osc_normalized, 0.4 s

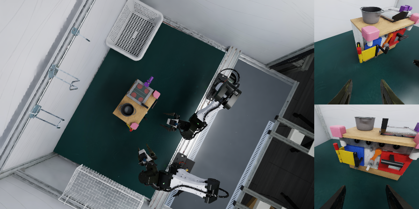R 233 57 142, 96 19 -22, 20 -98 0, 69. L 262 257 186, 73 -54 -42, -60 -80 -2, 50. Camera 286 43 1378, 2 -4 -100, -89 -46 0

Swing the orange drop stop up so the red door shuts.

[-0.002, -0.002, -0.007, 0.000, 0.007, 0.005, -0.52, 0.000, 0.000, 0.000, 0.000, 0.000, 0.000, -0.08]
